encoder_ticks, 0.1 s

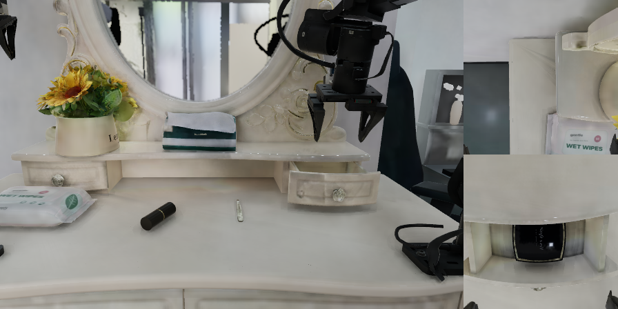R joints 46 75 65 -71 12 47, 191 -246 151, 25 -1 -97, -2 -100 1, 80. L joints 12 78 99 -86 6 11, 273 445 297, 44 0 -90, 1 -100 0, 92. Camera -414 -22 269, 97 -3 -25, -3 -100 1
2574,2904,2790,1242,2180,2579,80,2190,2936,3173,1072,2112,2176,92

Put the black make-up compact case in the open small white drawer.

2573,2911,2803,1237,2180,2581,82,2190,2936,3173,1072,2112,2176,92
